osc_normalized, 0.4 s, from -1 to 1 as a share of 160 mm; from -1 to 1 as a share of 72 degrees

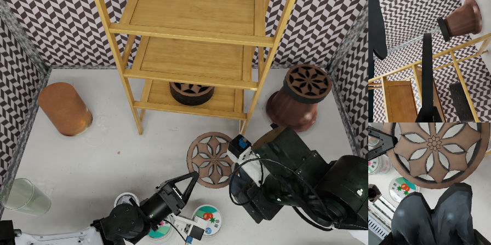R 171 -143 269, 28 27 -92, 68 -74 -1, 73. L 213 -21 218, 65 -76 6, 34 22 -92, 9. Camera 2 -8 830, 51 1 -86, 1 -100 -1

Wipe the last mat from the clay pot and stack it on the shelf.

[0.002, -0.002, 0.000, -0.003, -0.004, -0.006, 0.32, 0.000, 0.000, 0.000, 0.000, 0.002, 0.001, 1.00]
